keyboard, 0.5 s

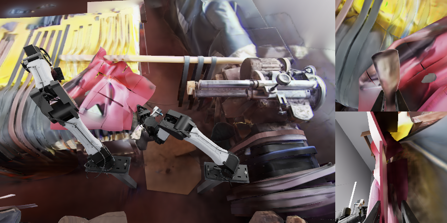R -170 913 555, -51 2 86, -18 98 -13, 29. L -579 725 603, -28 90 35, 89 11 44, 17. Camera 890, 1 86 50, 100 -1 0

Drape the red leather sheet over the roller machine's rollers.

L> r1 x17
